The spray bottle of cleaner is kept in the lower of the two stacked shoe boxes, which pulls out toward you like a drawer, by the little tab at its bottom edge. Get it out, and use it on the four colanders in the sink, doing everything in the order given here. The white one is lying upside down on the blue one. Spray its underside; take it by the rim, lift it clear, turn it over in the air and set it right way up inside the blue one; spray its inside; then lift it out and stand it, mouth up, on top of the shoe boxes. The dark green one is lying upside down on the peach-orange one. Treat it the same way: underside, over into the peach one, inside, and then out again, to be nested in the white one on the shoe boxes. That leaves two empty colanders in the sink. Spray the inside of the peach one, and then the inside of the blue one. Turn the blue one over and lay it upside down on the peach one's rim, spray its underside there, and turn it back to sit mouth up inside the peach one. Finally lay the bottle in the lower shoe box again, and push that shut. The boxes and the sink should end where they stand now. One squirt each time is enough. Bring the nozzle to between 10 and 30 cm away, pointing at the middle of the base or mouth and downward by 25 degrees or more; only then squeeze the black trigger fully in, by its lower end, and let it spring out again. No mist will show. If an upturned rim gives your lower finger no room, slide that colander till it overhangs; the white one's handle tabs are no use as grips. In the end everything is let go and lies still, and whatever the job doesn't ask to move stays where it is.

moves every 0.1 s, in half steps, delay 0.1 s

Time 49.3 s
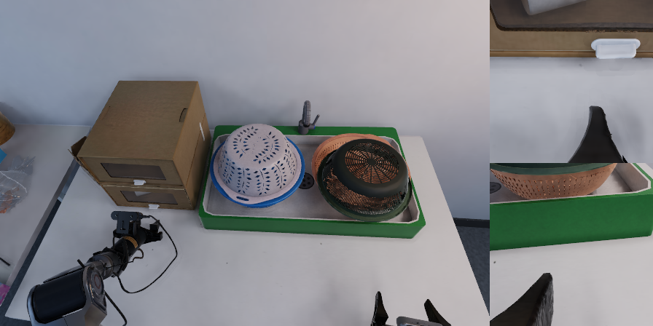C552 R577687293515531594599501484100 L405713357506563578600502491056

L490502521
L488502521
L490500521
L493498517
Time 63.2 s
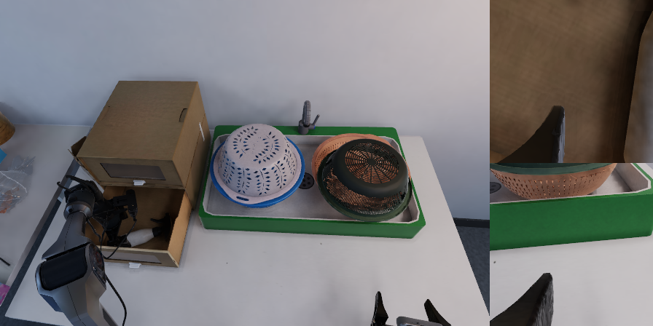C552 R577687293515531594599501484100 L390711346509600497537494407097

L504544496488490501500
L500526500494496501500
L498514502
L498504504
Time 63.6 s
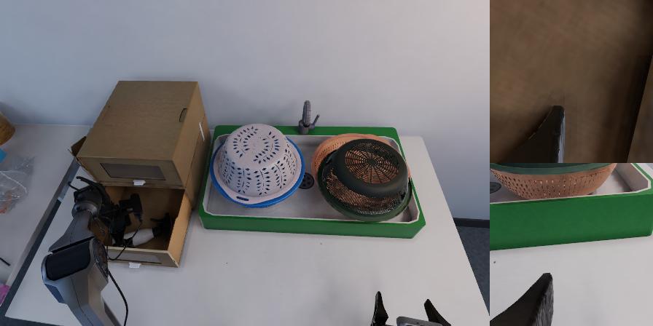C552 R577687293515531594599501484100 L391717345510599491540488409097

L498500504
L498500504504500502460
L498500504504500502460
L498500504502500502460
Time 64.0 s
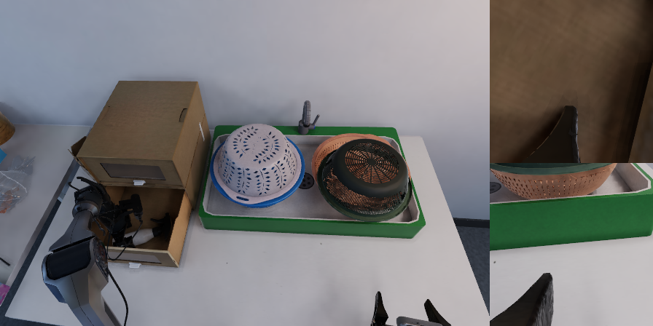C552 R577687293515531594599501484100 L391717345510599491540488409065

L500500502502500502470
L500500500500500500483
L500500500500500500493
L500500498500500500494
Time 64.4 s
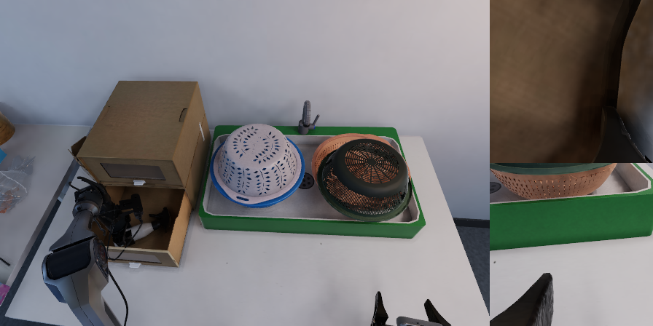C552 R577687293515531594599501484100 L391717345509599492540489409041

L500500500500500500494
L500500498500500500494
L498484500504500500504
L498468502510500499500
L495442507518500498500
L495422510524500498500
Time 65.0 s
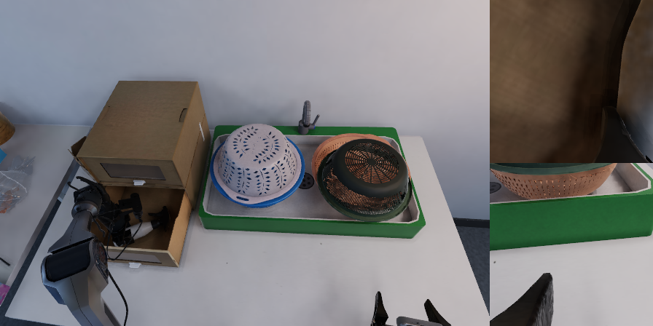C552 R577687293515531594599501484100 L391713346508600496540493409041

L495408507534500495500
L500404502540500494500
L501408488546502494500
L498412482548502494500
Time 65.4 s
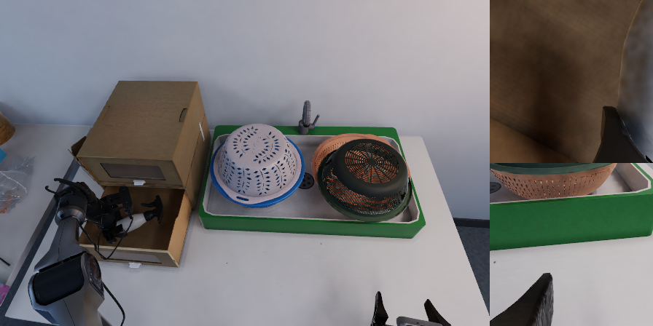C552 R577687293515531594599501484100 L390699346511598515541509409041

L499410486538502495500
L500406496526500498500
L502424502516500497500
L502440502512500497500
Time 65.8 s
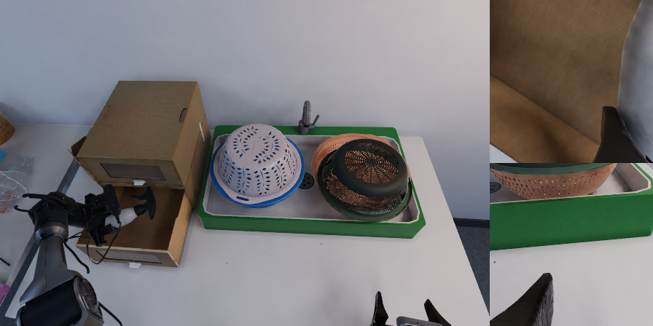C552 R577687293515531594599501484100 L389686344511594532540525412041

L504462500508500495500
L504478500
L502484502
L502486502
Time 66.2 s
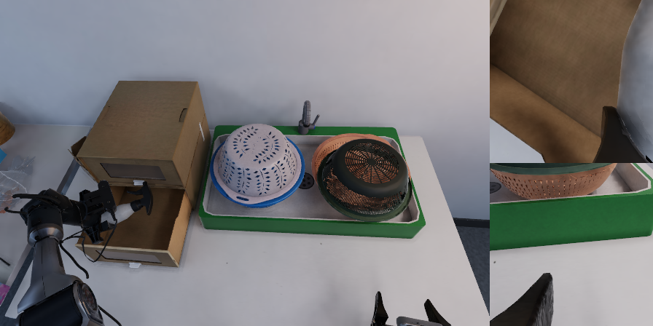C552 R577687293515531594599501484100 L389683344512593534541527413041

L502488502
L502488502
L502490500
L500492500
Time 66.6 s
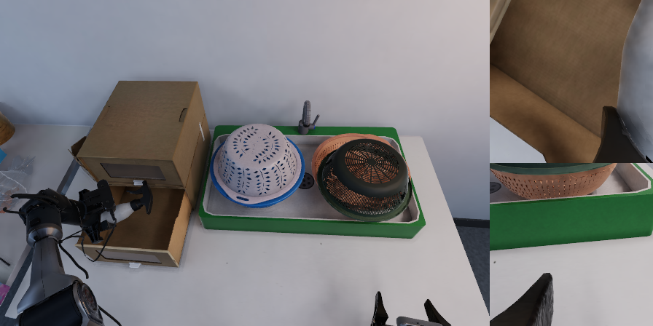C552 R577687293515531594599501484100 L390681344513593535541527413041

L500496500
hold
hold
hold
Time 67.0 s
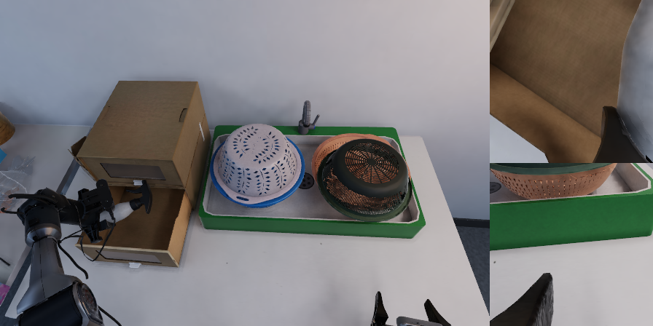C552 R577687293515531594599501484100 L390681344513593535541527413041

R494488505498498504500 L514498499504500500500
R491474509495496509500 L528496497508502497500
R480452520492494519500 L556494495514502495500
R473438531488492525500 L576494495520502494500
R473442531486494523500 L574494499522502494500
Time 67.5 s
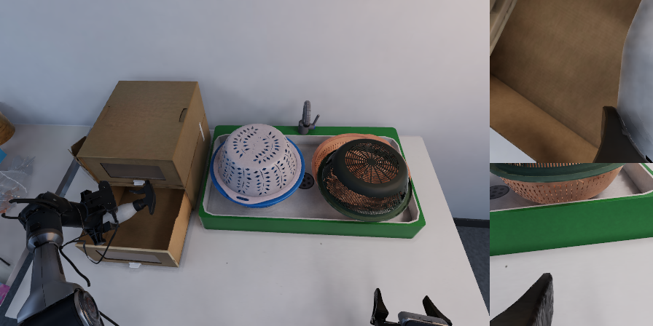C552 R574680296509537593599511486100 L398679342516590541540532414041

R469444537486494523500 L575492503524502494500
R464444541484494526500 L577492509526500494500
R456440548482492528500 L585492510527500492500
R467456533488496521500 L559494511520498494500
